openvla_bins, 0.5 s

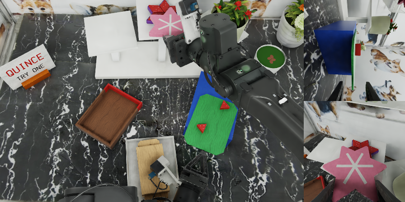R 66 -168 705, -41 -53 75, 89 -42 19, 65. L 133 154 758, 41 -80 45, 0 -49 -87, 35. Camera 836, -1 -44 -90

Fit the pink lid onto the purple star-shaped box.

123 106 141 132 128 128 140 128 128 128 128 128 128 98
